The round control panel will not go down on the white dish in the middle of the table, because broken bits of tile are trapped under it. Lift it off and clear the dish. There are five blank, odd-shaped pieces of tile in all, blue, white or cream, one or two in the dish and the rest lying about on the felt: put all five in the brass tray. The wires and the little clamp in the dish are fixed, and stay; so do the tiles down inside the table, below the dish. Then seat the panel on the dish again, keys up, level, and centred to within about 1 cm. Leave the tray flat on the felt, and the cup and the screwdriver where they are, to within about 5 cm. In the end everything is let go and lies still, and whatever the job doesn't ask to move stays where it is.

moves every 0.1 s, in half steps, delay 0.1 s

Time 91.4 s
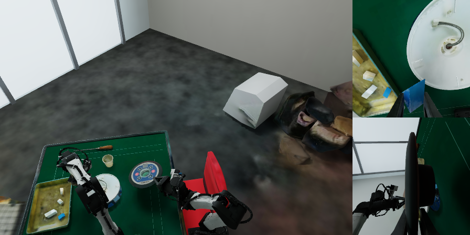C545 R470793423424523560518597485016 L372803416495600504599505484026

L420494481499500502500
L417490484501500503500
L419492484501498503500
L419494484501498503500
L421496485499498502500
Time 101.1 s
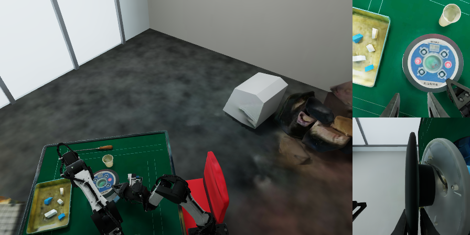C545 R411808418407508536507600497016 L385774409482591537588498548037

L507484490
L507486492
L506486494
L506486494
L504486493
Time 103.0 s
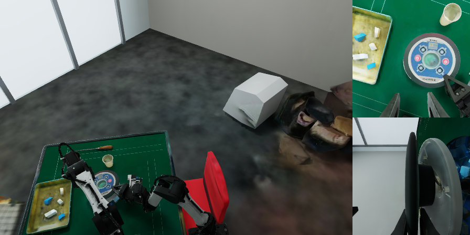C545 R411812418407509536508600497016 L386773408480591536587500549037

R501526496 L497496501
R503526497 L497496501
R504528499 L497496501
R504528499 L497496501
R504528499496500494490 L497496501
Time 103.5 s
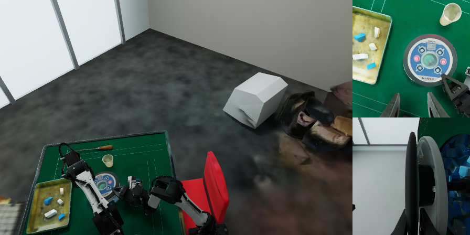C545 R410814418407504535504600498016 L386773408480591536587500549037

R505534497492500485514 L497496501
R507536498489500475509 L497496501
R508544496484500463519 L497496501
R512564495479500449510
R513568494479500449506
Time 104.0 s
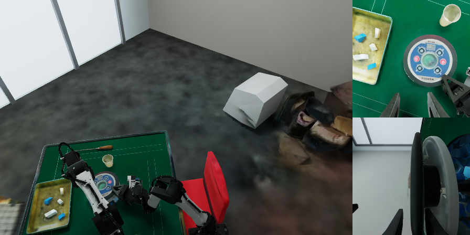C545 R410812418407504535504600499033 L386772408479591537587500549037

R516580495477500446512
R519584493476500444512
R522590490477500442507
R527600488475500440508
R531604487475500440508
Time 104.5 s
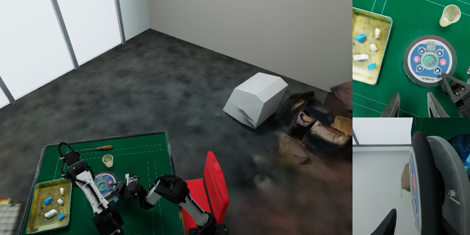C545 R407811419408516535515599494049 L386772408479591537587500549037

R534606486478500445500
R538608485479500449500
R541606484481500454500
R541604484481500454500
R541604484483500455500
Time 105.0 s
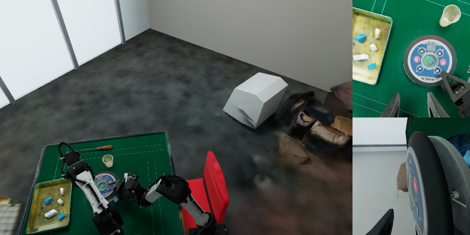C545 R406811419409523534521597492055 L386772408479591537587500549037

R541604484482500457500
R541604484482500457500
R541604484482500457500
R543612482481500454500
R547622479480500450500
R558630477479500447500
R570636472478500445500
R570636472478500445500
R569636474478500445500
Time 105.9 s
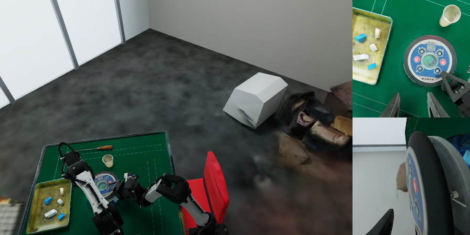C545 R407811419409523534522597491055 L386772408479591537587500549037

R565634475477500446500
R565634475479500447500
R564634472479500447500
R565634473479500447500
R565634475479500447500
R565634475479502447500
R565634475479500447500
R565634475479502447500
R565634475479500447500
R565634475479500447500
R565634475479500447500
R500500500500500500500
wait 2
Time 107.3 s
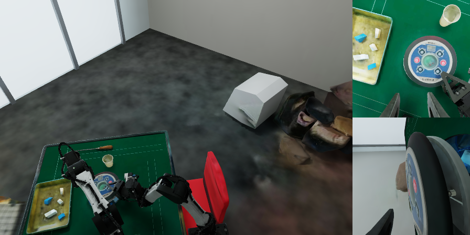C545 R407810419409522534521598492055 L386772408479591537587500549037

R503514499497500495500
R504518499496500492500
R504518499496500492500
R505528497495500488500
R508538494493500483500
R510546495492500480500
R512552495491500476500
R512552495491500476500
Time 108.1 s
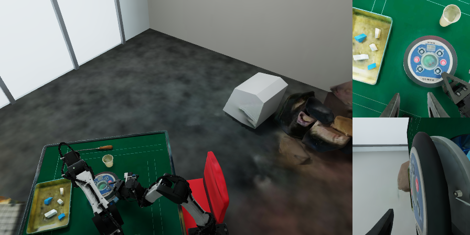C545 R407810419409523534521597492055 L386772408479591537587500549037

R513554494489500475500
R513554494489500475500
R513558494488500473500
R515562492488500471500
R517564493486500470500
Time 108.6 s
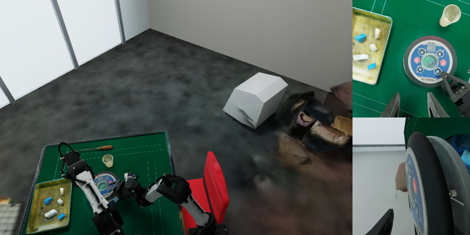C545 R407811419409525534523597491055 L386772408479591537587500549037

R518564491488500471500
R518564491488500471500
R520564492488500473500
R520564492488500473500
R520564492488500473500
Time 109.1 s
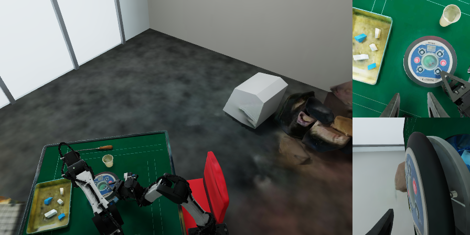C545 R406811419410526534524597491055 L386772408479591537587500549037

R520564492488500473500
R520564492488500473500
R520564492488500473500
R525574489488500471500
R530582486487500469500
R543586482487500469500
R558592477486500466500
R579590469486500466500
R594588463486500466500
R596572462487500469500
R594558463487500469500
R582536467486500470500
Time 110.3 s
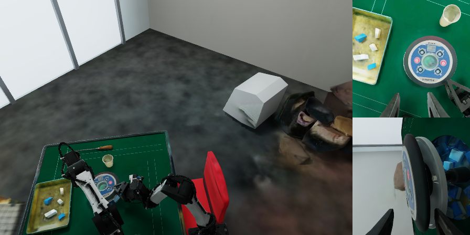C545 R416812416410529534527596489055 L386772408479591537587500549037

R565498475491500476500
R551460479494500486500
R548456480494500487500
R550478480493500483500
R548502482490500478500
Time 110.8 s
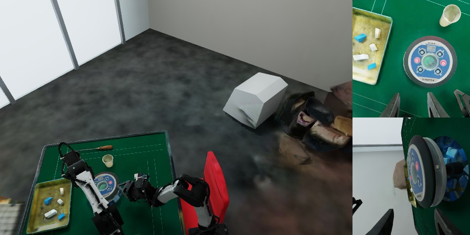C545 R424799412411530534528595489055 L386772408479591537587500549037

R543522482491500476500
R539532483490500478500
R532538485492500480500
R529540488492500480500
R526540490493500483500
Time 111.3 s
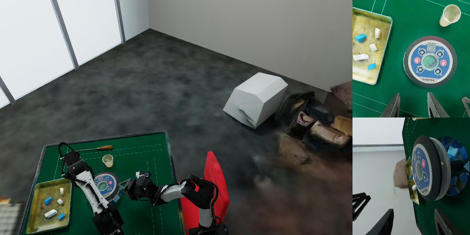C545 R427797411412533533531594488055 L386772408479591537587500549037

R526538492493500483500
R524534491494500486500
R524534491494500486500
R523532488494500486500
R522532490494500486500
R522532490494500486500
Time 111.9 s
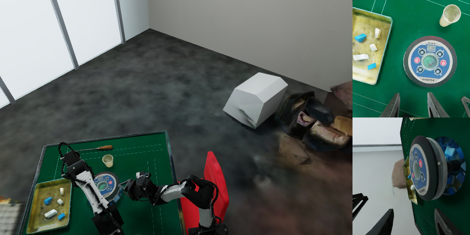C545 R427798411412535533532594487055 L386772408479591537587500549037

R523530493494500487500
R524530491494500487500
R522528490494500487500
R523530488494500487500
R522528490494500487500
R522528490494500487500
R522530490494500487500
R522528490494500487500
R522528490494500487500
R522530490494500487500
R522528490494500487500
R522528490494500487500
R522530490494500487500
R522528490494500487500
R522528490494500487500
R522528490494500487500
R540520488495500488500 L516510509496500499500
R555514484494500487500 L530520518492502499500
R573500482495500490500 L550532529485504500495
R582492480495498490500 L557546533479502500495
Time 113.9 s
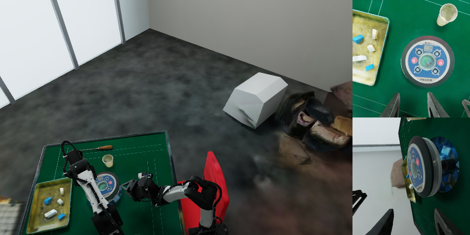C545 R431797410413536533533593487055 L389772411480591536589501546036

R585496483495498488500 L557556531475498500494
R583502483494498487500 L557562527472494502494
R571514481494496486500 L556564522472492503494
R562524478493494483500 L555564520472492503494
R548532482493494483500 L553564519470492503494
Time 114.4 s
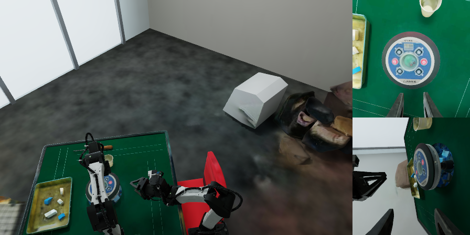C545 R445787408413533536530594487055 L403780421482595527592506539026

R537536483493494483500 L553562519469494505494
R526540485492494485500 L553558519471494505494
R519540487492494485500 L553546523475496507494
R516540488494494487500 L549544524477496507494
R514536490494496487500 L543550522477496507494
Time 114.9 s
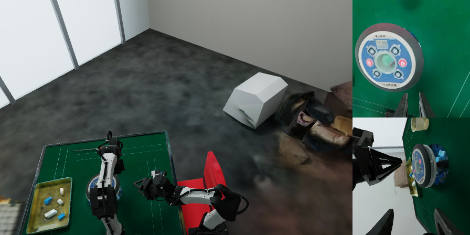C545 R449787407413535535532594487055 L417792428483598511593513534015

R514534490495496488500 L536564514475496507495
R513530492495496490500 L529572507475498507495
R511530491495496490500 L518578502477498507495
R511530491495496490500 L510584501479500508495
R511530491495496490500 L501586498485500508500
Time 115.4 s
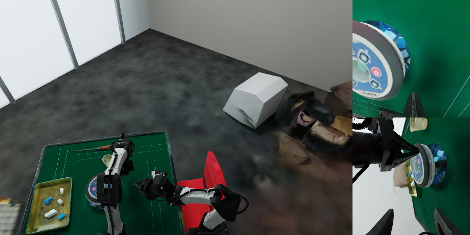C545 R449788407413536535533593486055 L425805433482598497594518530001

R511530491495496490500 L496592492489498507500
R511530491495496490500 L494582487494498506500
R511528491495496490500 L494570494496498505500
R508518494496496492500 L487554494498498506500
R506508496 L482544492498498506500
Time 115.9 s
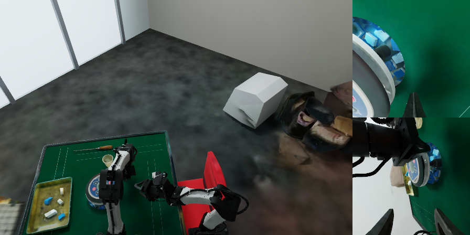C545 R450791406414540533537592485055 L426818433482598493594519529000

R503502497 L472534483496498507500
L467526479494500506500
L459520476494500506500
L455516475494502506500
L456512473494502506500
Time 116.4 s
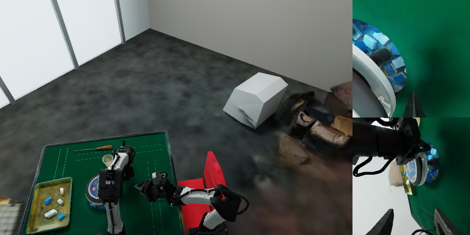C545 R450791406415541532538591485055 L422822433482598494593519531000

L460508474494504504500
L470504476496504505500
L474502477496504505500
L473500472496504505500
L467498473496502505500
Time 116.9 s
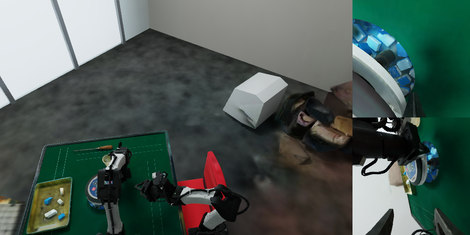C545 R450791406414541532538591485055 L419824432482598494593519530000

L469496471496502505500
L469494471496502507500
L466494470496502507500
L467494471496500507500
L467494471495500509500
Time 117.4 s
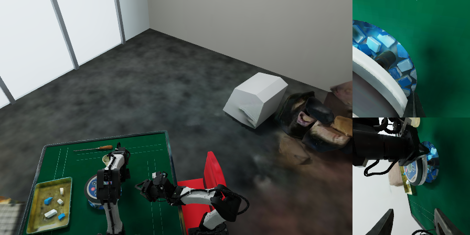C545 R450791406414541532538591485055 L418824432484599494594517529000

L466494470494500511500
L466494470494500511500
L466494470494500511500
L466494470494500511500
L466494470494500511500
L466494470494500511500
L466494470494500511500
L466494470494500513500
L467494471492500512500
L466494470491500514500
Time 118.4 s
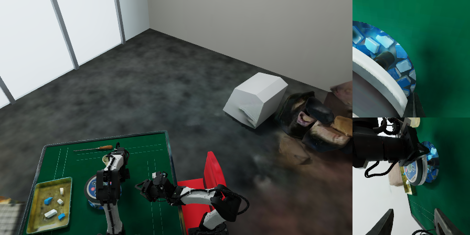C545 R450791406414541532538591485055 L418824432485599496594516529000

L466494470491500514500
L477494474491500514500
L486494477491500514500
L504494482491500514500
L519492487491498514500
L540492494491498510500
L558490502492498506500
L556470510494496504500
